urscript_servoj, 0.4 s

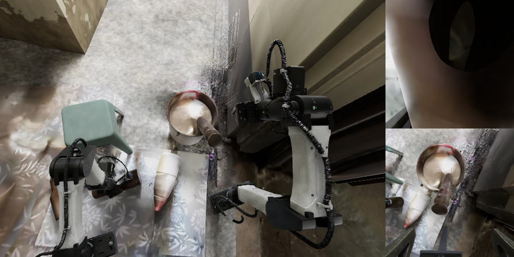R joints -13 77 98 -84 -6 -12, 272 -347 644, 46 -1 -89, 0 -100 1, 94. L joints -14 160 51 23 6 66, 246 222 53, 3 -11 -99, -99 -17 -1, 82. Camera 82 -6 1149, 31 -25 -91, -31 -94 15
servoj([-0.2309, 1.3366, 1.7136, -1.4725, -0.1027, -0.2060]) # right
rq_move(0) # right
servoj([-0.2392, 2.7960, 0.8892, 0.3932, 0.0988, 1.1561]) # left
rq_move(31) # left

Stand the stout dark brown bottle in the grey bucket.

servoj([-0.2551, 2.5844, 0.7719, 0.2905, 0.1095, 1.1248]) # left
rq_move(141) # left
